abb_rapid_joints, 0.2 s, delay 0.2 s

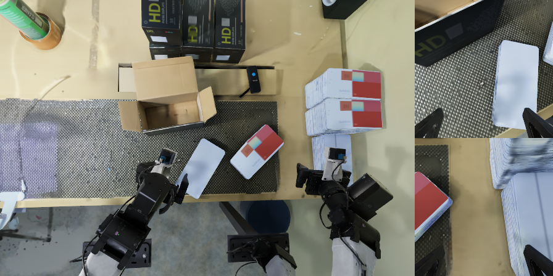R joints -37 72 44 -32 -14 -30, 267 -382 109, 54 -10 -84, -8 -99 7, 94. L joints -33 71 42 -27 0 -12, 266 59 109, 48 -31 -82, -39 -91 12, 95. Camera 302 10 769, 9 -9 -99, -1 -100 9
T_ROB_R: MoveAbsJ [-37.2,72.3,44.2,-31.6,-13.7,-30.2], vmax, fine, tool0;
T_ROB_R: g_MoveTo 93.7;
T_ROB_L: MoveAbsJ [-32.8,70.6,42.1,-26.7,0.0,-11.9], vmax, fine, tool0;
T_ROB_L: g_MoveTo 94.5;

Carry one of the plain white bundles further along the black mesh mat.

T_ROB_R: MoveAbsJ [-45.6,80.2,52.5,-30.5,-19.9,-45.5], vmax, fine, tool0;
T_ROB_R: g_MoveTo 94.6;
T_ROB_L: MoveAbsJ [-38.8,78.4,39.1,-11.8,-2.1,-15.1], vmax, fine, tool0;
T_ROB_L: g_MoveTo 94.6;
